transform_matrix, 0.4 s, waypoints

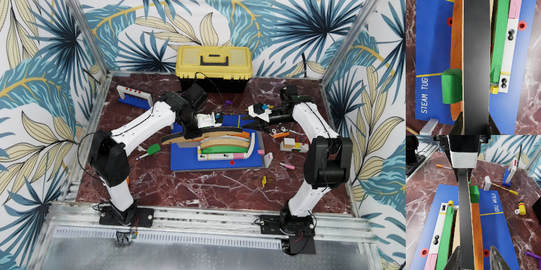R 332 -126 197, 0 91 -41, 98 8 17, 29. L 296 47 166, 15 -29 -94, -98 -19 -10, 20. Camera -179 10 979, 50 2 -87, 5 -100 1
right matrix: -0.192 0.981 0.001 0.332 0.404 0.078 0.911 -0.126 0.895 0.175 -0.411 0.197; gripper: 0.029
left matrix: 0.148 -0.977 0.151 0.296 -0.938 -0.187 -0.291 0.047 0.313 -0.098 -0.945 0.166; gripper: 0.020

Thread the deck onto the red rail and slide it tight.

right matrix: 0.290 0.919 0.267 0.310 0.429 -0.374 0.822 -0.175 0.856 -0.124 -0.503 0.209; gripper: 0.028
left matrix: 0.049 -0.919 0.392 0.372 -0.858 -0.239 -0.455 0.003 0.511 -0.314 -0.800 0.234; gripper: 0.000
